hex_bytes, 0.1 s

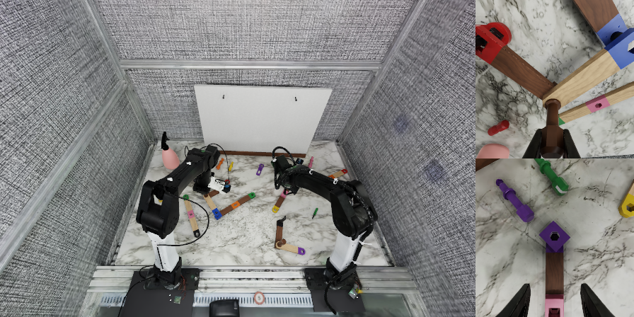R 257 822 521, 29 85 44, 83 0 -55, 50. L -151 786 457, -12 99 3, -21 0 -98, 20. Camera 886, 0 77 64, 100 0 0

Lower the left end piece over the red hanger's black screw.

80080080080080080075E8037FC818800800800FFF
